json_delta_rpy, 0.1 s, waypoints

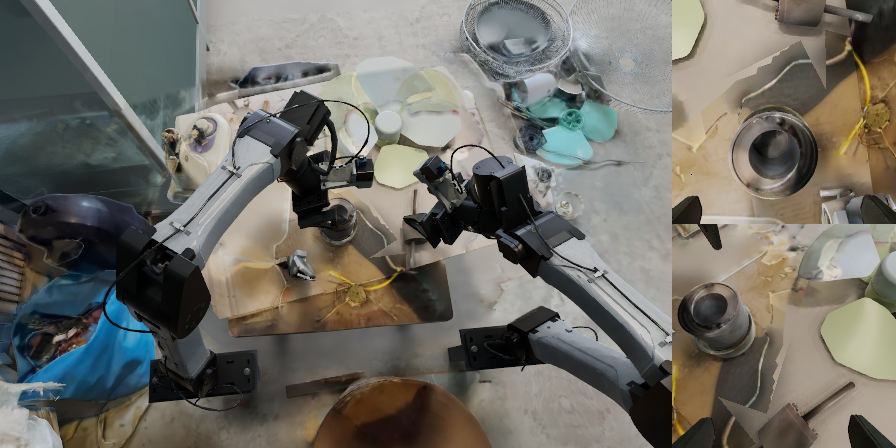R 260 -137 144, 48 57 -67, 71 -70 -9, 78. L 282 33 141, -13 -38 -92, -99 1 13, 91. Camera -18 37 894, 32 -2 -95, -9 -100 -2

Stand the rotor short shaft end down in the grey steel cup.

{"right": {"position": {"x": -13.9, "y": -9.0, "z": -16.1}, "rotation": {"roll": -5.4, "pitch": 6.1, "yaw": -20.3}, "grip": 0.84}, "left": {"position": {"x": 11.3, "y": -13.7, "z": 30.4}, "rotation": {"roll": -4.6, "pitch": 12.5, "yaw": 10.0}}}
